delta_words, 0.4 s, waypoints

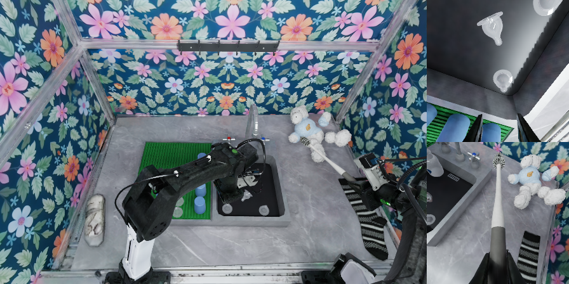R 438 616 351, -23 65 72, 87 -19 45, 19. L 57 750 370, 3 100 2, 39 1 -92, 38. Camera 856, 1 77 63, 100 -1 0

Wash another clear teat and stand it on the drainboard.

R right 0 close 19 L right 7 down 30 near 4 tipnear 1 cw 2 tipleft 2 close 1
